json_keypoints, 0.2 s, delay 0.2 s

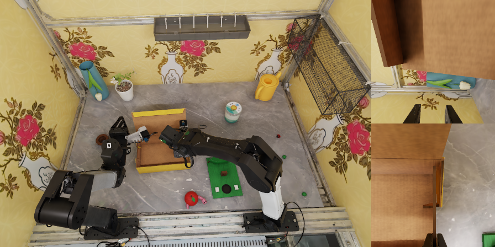R 302 5 74, 44 -4 -90, 5 -100 7, 2. L 383 271 186, 100 5 -2, -2 5 -100, 23. Camera -122 11 919, 55 0 -84, -3 -100 -2
{"right": {"points": [248.8, 9.7, 181.3, 301.2, 16.5, 73.0, 302.4, -5.9, 74.5]}, "left": {"points": [262.9, 265.5, 188.3, 382.2, 272.0, 164.1, 383.2, 269.9, 207.3]}}

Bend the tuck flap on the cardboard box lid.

{"right": {"points": [242.1, 13.7, 179.6, 290.5, 23.9, 69.8, 291.9, 3.9, 70.4]}, "left": {"points": [261.1, 276.7, 199.6, 381.5, 282.5, 180.1, 380.5, 281.5, 224.3]}}
